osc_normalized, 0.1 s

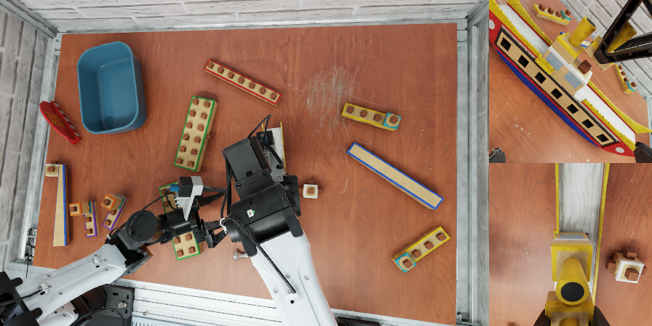R 316 -144 126, 13 2 -99, 15 -99 0, 31. L 270 -43 83, 37 -88 -30, -63 -47 62, 93. Camera 318 -181 696, 9 17 -98, 7 -98 -17

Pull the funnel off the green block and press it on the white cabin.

[0.000, -0.001, -0.007, 0.000, 0.000, 0.000, 1.00, 0.000, 0.000, 0.000, 0.000, 0.000, 0.000, -0.99]
